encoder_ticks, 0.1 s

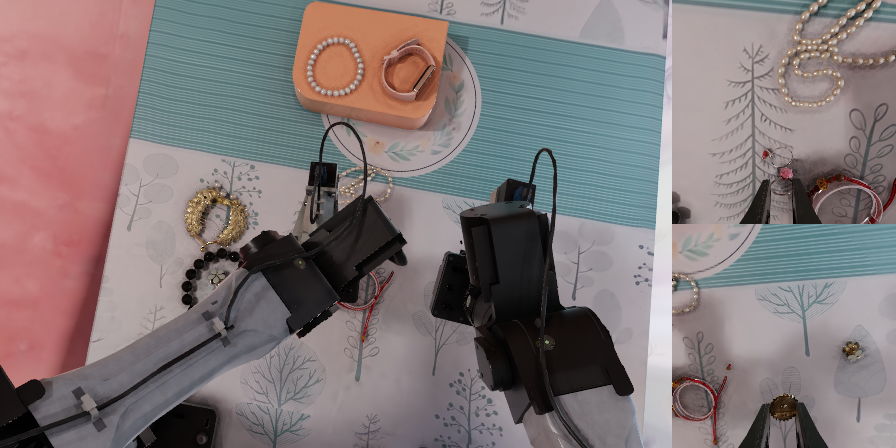R joints 22 71 46 -48 4 25, 239 -138 84, 29 4 -96, -6 -100 -6, 20. L joints -43 93 51 -39 -8 -47, 233 34 24, 22 -1 -97, 8 -100 3, 17. Camera 173 3 751, 14 3 -99, 18 -98 0
2295,2859,2576,1498,2098,2334,20,1554,3105,2632,1608,1954,1512,17

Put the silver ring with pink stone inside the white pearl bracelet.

2303,2862,2577,1497,2100,2343,13,1605,3085,2706,1558,1971,1603,10
